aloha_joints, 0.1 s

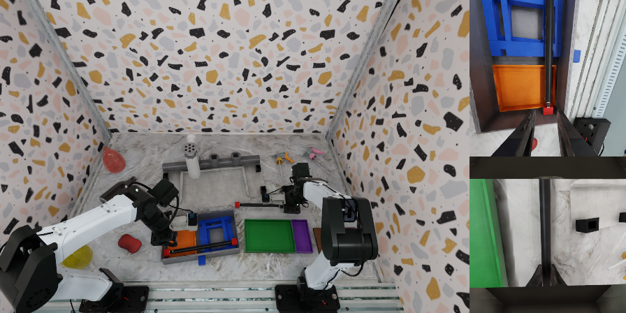R joints 0 95 51 -32 -15 -89, 322 -264 34, 25 25 -93, 97 -2 25, 14. L joints -35 79 52 -59 18 44, 158 130 99, -12 -28 -95, -97 -16 18, 30. Camera -128 -58 873, 64 -2 -77, -1 -100 1
[-0.605, 1.386, 0.904, -1.035, 0.308, 0.760, 0.33, -0.007, 1.655, 0.894, -0.556, -0.256, -1.562, 0.15]

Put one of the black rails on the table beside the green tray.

[-0.605, 1.386, 0.904, -1.035, 0.308, 0.760, 0.33, -0.012, 1.681, 0.849, -0.524, -0.280, -1.579, 0.00]
